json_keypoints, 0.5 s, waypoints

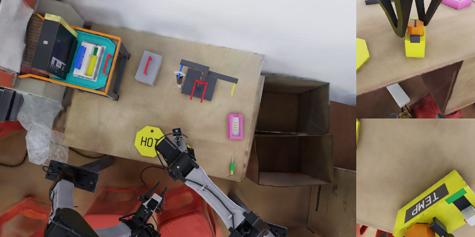R 200 -6 54, 0 2 -100, 43 -90 -2, 46. L 66 34 38, 90 -31 -31, -33 -95 0, 32. Camera 290 26 1010, 6 2 -100, 28 -96 0
{"right": {"points": [200.7, -9.0, 174.3, 186.2, 23.7, 55.1, 214.2, -35.8, 53.5]}, "left": {"points": [-42.3, 71.0, 75.5, 57.1, 9.5, 38.0, 74.0, 58.5, 38.2]}}

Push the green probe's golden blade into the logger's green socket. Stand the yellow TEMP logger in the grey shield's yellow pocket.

{"right": {"points": [196.5, -22.3, 215.9, 186.2, 17.0, 98.3, 214.5, -42.4, 94.4]}}
